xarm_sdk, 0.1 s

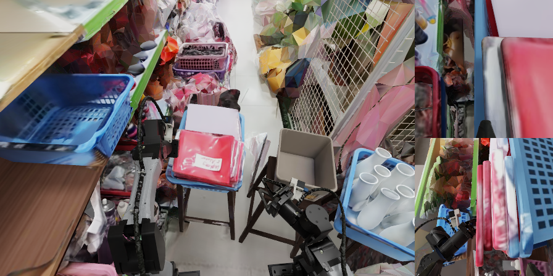R 239 -115 950, 84 54 -2, -2 -1 -100, 76. L 442 206 959, 68 -14 -72, -22 -98 -1, 0. Camera -78 78 1603, 65 -2 -76, -7 -100 -3
right.set_servo_cartesian([238.8, -115.2, 949.8, -91.3, 0.0, -57.5])
right.set_gripper_position(692)
left.set_servo_cartesian([442.3, 206.2, 959.3, -179.0, -44.1, -13.1])
left.set_gripper_position(0)

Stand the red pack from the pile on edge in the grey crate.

right.set_servo_cartesian([238.7, -115.5, 957.5, -89.3, -0.5, -58.0])
right.set_gripper_position(685)
left.set_servo_cartesian([441.8, 203.4, 963.2, -179.4, -44.9, -13.2])
